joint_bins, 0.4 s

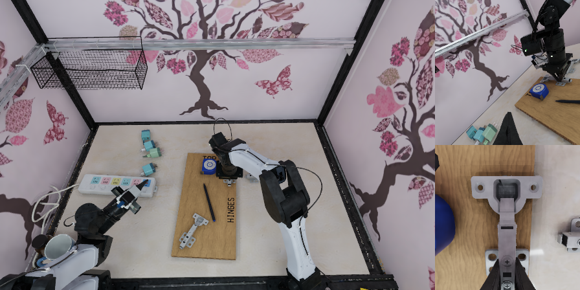R joints 29 124 96 -52 9 33, 409 -104 39, 23 -5 -97, -8 -100 3, 16. L joints -4 62 7 61 37 26, 286 182 207, 75 -65 9, -52 -68 -51, 0. Camera -118 -52 883, 63 0 -77, -2 -100 -1

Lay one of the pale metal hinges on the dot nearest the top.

128 128 133 122 128 129 0 128 128 128 128 128 128 0
